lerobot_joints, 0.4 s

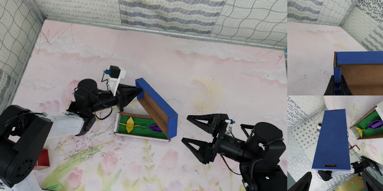R joints 10 70 33 10 -58 96, 279 -106 196, 31 92 -24, -55 -4 -84, 87. L joints -16 115 45 56 41 -20, 419 69 96, 51 -84 -19, -67 -53 51, 9. Camera 150 12 767, 35 4 -94, 15 -99 1
{"right_j1.pos": 9.7, "right_j2.pos": 70.4, "right_j3.pos": 32.5, "right_j4.pos": 10.1, "right_j5.pos": -58.0, "right_j6.pos": 95.5, "right_grip.pos": 99, "left_j1.pos": -15.7, "left_j2.pos": 115.5, "left_j3.pos": 45.0, "left_j4.pos": 55.6, "left_j5.pos": 41.2, "left_j6.pos": -19.6, "left_grip.pos": 10}

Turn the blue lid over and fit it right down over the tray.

{"right_j1.pos": 12.9, "right_j2.pos": 72.7, "right_j3.pos": 31.4, "right_j4.pos": 21.1, "right_j5.pos": -52.6, "right_j6.pos": 103.8, "right_grip.pos": 100, "left_j1.pos": -16.8, "left_j2.pos": 115.2, "left_j3.pos": 44.8, "left_j4.pos": 61.4, "left_j5.pos": 41.5, "left_j6.pos": -19.9, "left_grip.pos": 2}
